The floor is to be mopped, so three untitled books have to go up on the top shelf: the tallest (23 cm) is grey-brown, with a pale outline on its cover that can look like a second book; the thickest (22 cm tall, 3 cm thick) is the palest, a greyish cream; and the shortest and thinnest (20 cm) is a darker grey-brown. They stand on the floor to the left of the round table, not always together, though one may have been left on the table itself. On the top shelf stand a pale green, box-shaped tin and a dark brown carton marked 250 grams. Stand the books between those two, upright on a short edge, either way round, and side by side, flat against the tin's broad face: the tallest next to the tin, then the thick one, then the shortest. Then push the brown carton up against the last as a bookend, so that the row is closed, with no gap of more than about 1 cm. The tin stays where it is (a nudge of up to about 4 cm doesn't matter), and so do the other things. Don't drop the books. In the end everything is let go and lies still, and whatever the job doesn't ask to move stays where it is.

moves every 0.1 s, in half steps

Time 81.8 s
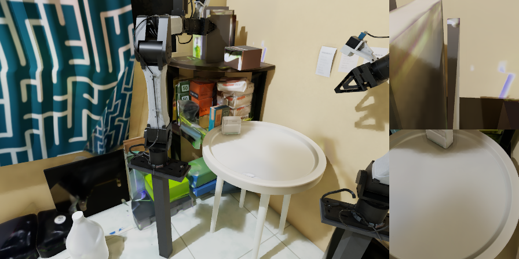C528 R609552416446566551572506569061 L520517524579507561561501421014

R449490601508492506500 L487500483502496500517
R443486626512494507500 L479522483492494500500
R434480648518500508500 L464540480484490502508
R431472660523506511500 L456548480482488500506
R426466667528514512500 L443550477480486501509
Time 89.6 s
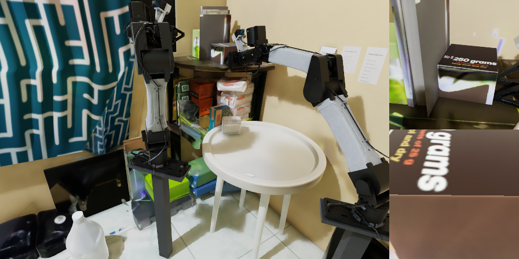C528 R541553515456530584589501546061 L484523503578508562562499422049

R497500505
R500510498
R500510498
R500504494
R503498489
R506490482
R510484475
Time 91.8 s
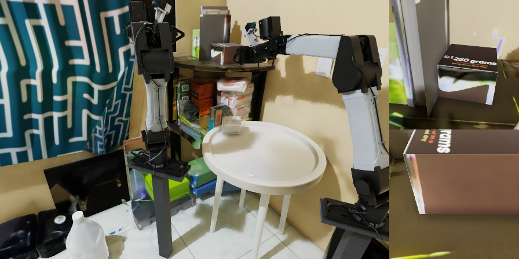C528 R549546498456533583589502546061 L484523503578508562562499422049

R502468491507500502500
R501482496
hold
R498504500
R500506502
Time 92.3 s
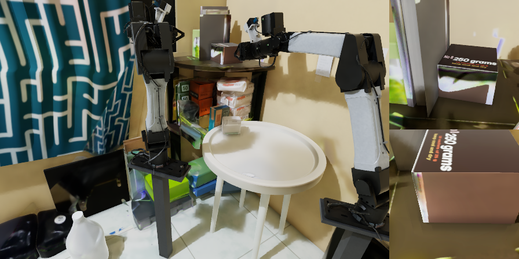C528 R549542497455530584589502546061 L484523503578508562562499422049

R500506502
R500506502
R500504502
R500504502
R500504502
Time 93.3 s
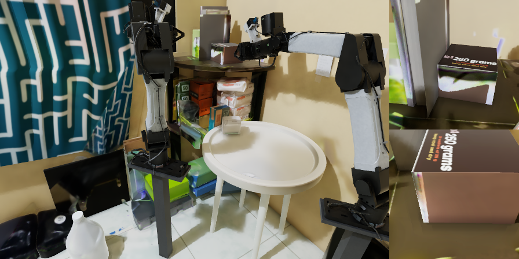C528 R549542497456530584589502546061 L484524503578508562562499422049

R500504500
R500504500
R500504502
R500504500
R500504500
hold
hold
R500504500
done
